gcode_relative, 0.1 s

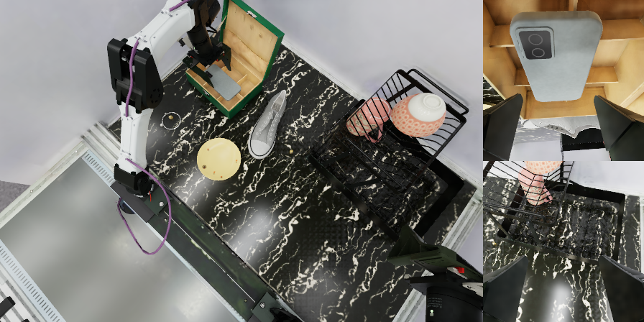R 335 -284 346, 92 19 -34, 20 -98 -2, 84. L 449 374 80, 4 -16 -99, 100 -5 5, 83. Camera 149 -5 763, 18 16 -97, 67 -74 0

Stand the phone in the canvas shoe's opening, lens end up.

T2 G91 G1 X-0.5 Y-1.5 Z-4.5 A-0.1 B0.5 C-0.2 S83.6
